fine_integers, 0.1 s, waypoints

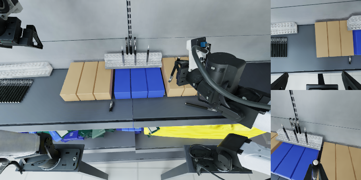R 287 -157 221, 92 29 -25, 30 -95 -1, 10. L 276 354 303, 46 1 -89, -1 -100 -2, 92. Camera -84 0 557, 59 0 -80, 1 -100 0
28670,-15697,22139,-23200,-3448,-17863,997,27626,35414,30252,-30384,219,-7394,9180

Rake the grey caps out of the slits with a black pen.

30007,-15094,21602,-23618,-4081,-16932,0,27634,35410,30268,-30382,224,-7406,9180
